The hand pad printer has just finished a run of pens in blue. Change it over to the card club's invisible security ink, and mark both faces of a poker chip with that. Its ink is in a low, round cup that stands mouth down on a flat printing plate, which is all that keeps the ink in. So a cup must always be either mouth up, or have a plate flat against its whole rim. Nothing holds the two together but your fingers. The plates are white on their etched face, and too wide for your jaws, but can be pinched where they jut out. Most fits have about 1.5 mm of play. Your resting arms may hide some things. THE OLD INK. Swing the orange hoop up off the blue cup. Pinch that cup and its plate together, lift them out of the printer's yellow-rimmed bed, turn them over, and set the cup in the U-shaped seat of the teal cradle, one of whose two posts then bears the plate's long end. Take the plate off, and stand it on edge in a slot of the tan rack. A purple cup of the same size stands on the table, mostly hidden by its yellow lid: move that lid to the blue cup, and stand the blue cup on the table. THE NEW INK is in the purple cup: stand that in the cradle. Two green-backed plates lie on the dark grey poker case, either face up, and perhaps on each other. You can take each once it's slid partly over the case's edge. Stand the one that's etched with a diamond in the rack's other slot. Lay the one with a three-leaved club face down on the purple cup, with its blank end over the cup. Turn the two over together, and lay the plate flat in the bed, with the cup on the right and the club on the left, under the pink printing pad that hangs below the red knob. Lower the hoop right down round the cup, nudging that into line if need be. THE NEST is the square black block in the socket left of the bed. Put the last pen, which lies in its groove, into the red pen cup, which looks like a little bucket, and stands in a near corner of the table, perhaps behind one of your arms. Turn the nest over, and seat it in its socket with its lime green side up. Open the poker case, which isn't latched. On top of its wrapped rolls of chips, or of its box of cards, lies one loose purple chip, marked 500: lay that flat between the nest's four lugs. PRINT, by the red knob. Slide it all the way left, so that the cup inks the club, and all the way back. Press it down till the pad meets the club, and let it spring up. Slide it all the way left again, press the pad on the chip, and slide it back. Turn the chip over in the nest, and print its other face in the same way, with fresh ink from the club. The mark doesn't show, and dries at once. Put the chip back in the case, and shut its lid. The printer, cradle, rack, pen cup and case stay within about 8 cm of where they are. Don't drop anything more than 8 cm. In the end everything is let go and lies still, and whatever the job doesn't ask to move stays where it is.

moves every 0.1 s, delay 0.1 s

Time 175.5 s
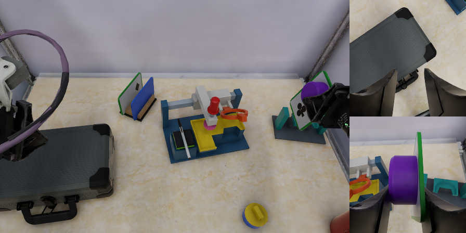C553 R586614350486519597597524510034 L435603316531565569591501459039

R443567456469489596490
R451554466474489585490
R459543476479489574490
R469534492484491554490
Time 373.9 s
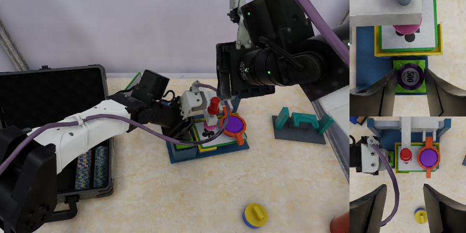C553 R532598343483570569598502522050 L514652351577561518521502402038

L497514501
L499510502
L500508503
L500507502
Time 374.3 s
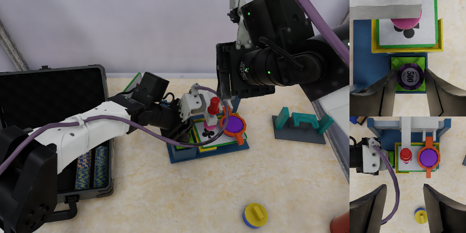C553 R532598343483570569598502522050 L514654350576562518522502402038

L500507501
L500505500
hold
hold
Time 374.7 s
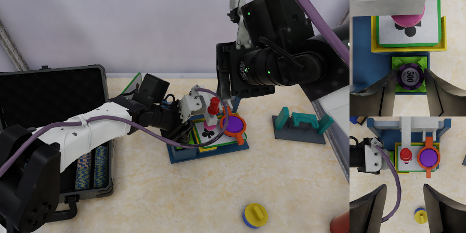C553 R532598343483570569598502522050 L513656351575563518522502402038

hold
hold
L500499500
L501499501
L501500501
L501501501
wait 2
L501499501
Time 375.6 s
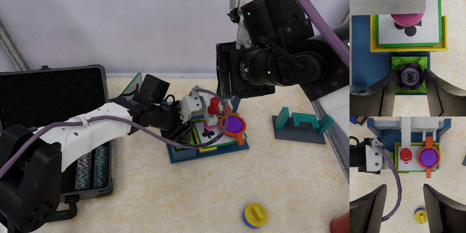C553 R532598343483570569598502522050 L513656351575563518522502402038

L501498501
L501500501
L501502501
L502503501
L501504501
L501503500
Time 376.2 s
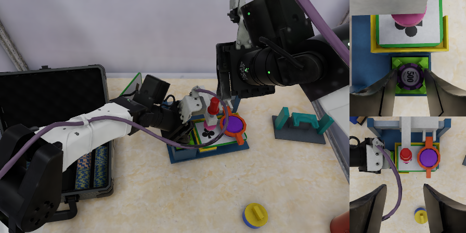C553 R532598343483570569598502522050 L514657351575563518522502402038

L500502499
L500502499
L499502498
L499502498500500501514
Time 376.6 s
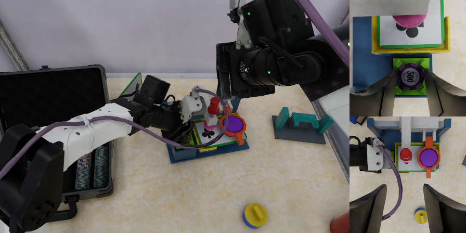C553 R532598343483570569598502522050 L514657352576563519522502402038

L500502498499500501508
L499502498499500501508
L498501499
L499501499
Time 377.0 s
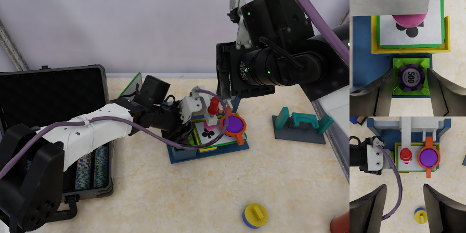C553 R532598343483570569598502522050 L514657352576563519522503402046

L499501499
L499501499
L499501499
hold
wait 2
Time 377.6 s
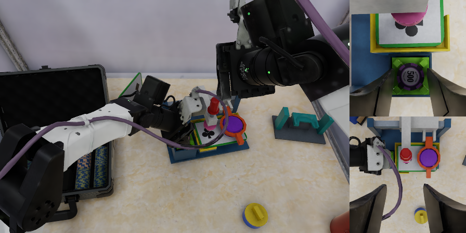C553 R532598343483570569598502522050 L514658351575563518522502402046

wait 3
L500497501
L500495501
L500488501
L500481501
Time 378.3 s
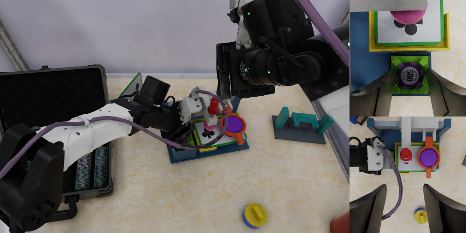C553 R532598343483570569598502522050 L513658351575564518522501402046

L499469501
L499458502503500498500
L498456502503500498500
L498457501504501498500
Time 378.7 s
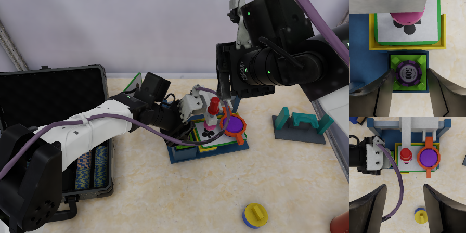C553 R532598343483570569598502522050 L513656350574565516522499402046

L498461501504501497500
L498465501505500497500
L498468502505500496500
L499469503505500496500
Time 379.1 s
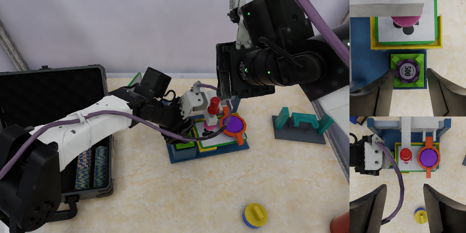C553 R532598343483570569598502522050 L513653350573567515522498402046

L499469503505500496500
L499470503505500496500
L500470504505500496500
L501476504505500496500
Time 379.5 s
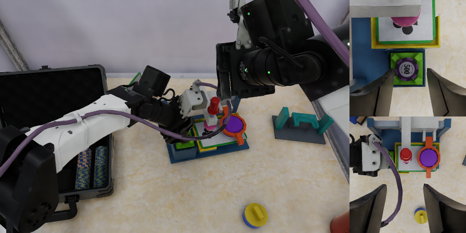C553 R532598343483570569598502522050 L512650350574566516522499402046

L502488503503500498500
hold
L502508499
L502509499
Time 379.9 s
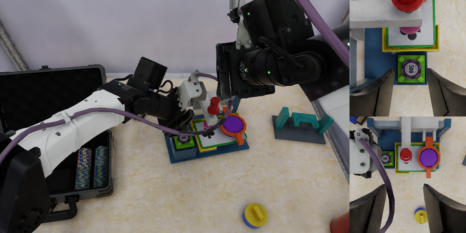C553 R532598343483570569598502522050 L512643351575563520522504403046

L502509499
L501509499
L501509499
L501509499
L501509499
L501509499
L500509499
L500508498
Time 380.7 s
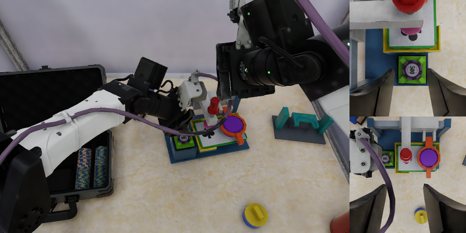C553 R532598343483570569598502522050 L512644351575563520522504403046

L499505498
L500502498
hold
hold
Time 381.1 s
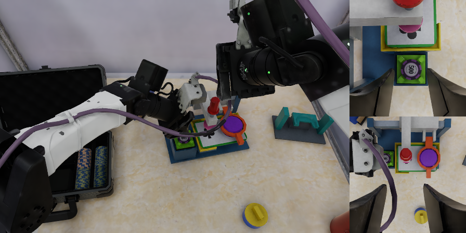C553 R532598343483570569598502522050 L512645351575563519522503403046

hold
L492497497
L485496495
L472493489500501500500
L461483486501501500500
L457471486503501499500
